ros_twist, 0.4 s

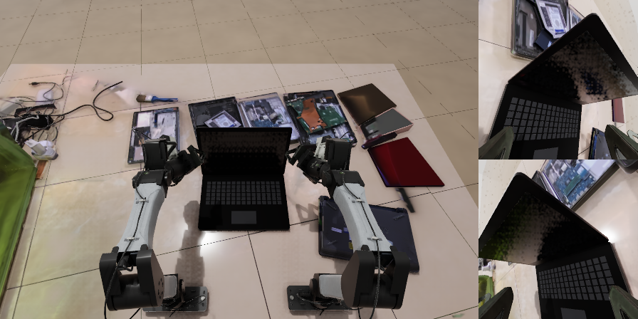R 393 -173 229, 68 41 -61, -19 -71 -68, 91. L 393 179 231, 67 -43 -60, 16 -71 68, 91. Camera -99 30 948, 57 -1 -82, -1 -100 0

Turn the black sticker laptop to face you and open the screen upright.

right_twist: {linear: {x: 0.002, y: 0.001, z: 0.000}, angular: {x: 0.00, y: 0.01, z: 0.01}}
right_gripper: {position: 0.092}
left_twist: {linear: {x: 0.000, y: 0.000, z: -0.001}, angular: {x: 0.00, y: 0.00, z: 0.00}}
left_gripper: {position: 0.092}
